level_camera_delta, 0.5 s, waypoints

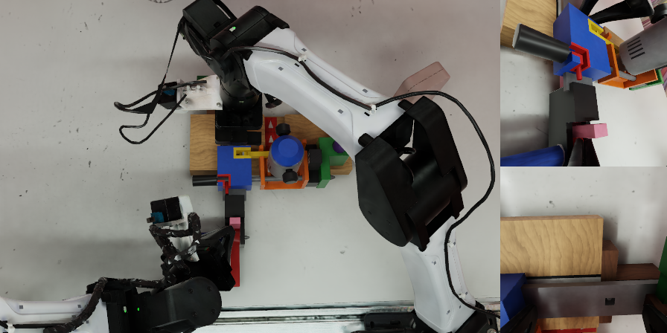R 9 795 342, -4 100 5, -2 -5 100, 91. L -3 802 152, 50 48 72, 74 -67 -6, 0. Camera 854, 4 95 31, 100 -4 0

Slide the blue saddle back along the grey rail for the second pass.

R499498495499500500501 L500500500
